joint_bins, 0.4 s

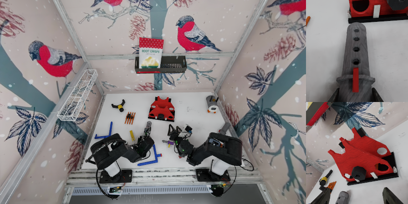R joints 62 97 15 80 51 39, 273 -81 147, 98 18 -3, 12 -78 -62, 67. L joints -56 94 17 35 -39 -24, 261 119 30, 84 -9 -54, -17 -98 -9, 38. Camera -124 54 897, 64 1 -77, -1 -100 -2

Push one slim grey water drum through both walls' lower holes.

128 128 128 128 128 128 186 141 139 141 129 138 135 68
